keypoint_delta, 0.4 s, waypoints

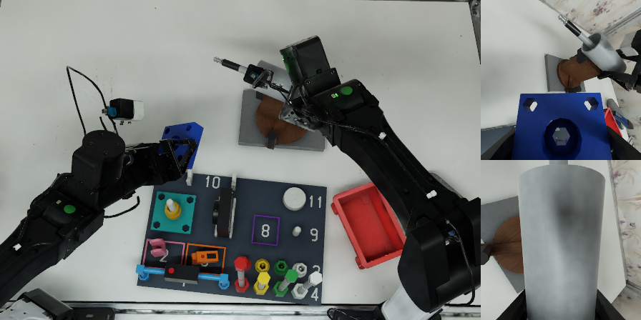R 122 832 436, -3 84 55, 37 -50 78, 57. L -108 824 324, 61 50 62, 72 -67 -17, 79. Camera 990, 1 94 34, 100 -1 0

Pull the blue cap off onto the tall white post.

R500500500515479532485520468 L509496437436579511475486506
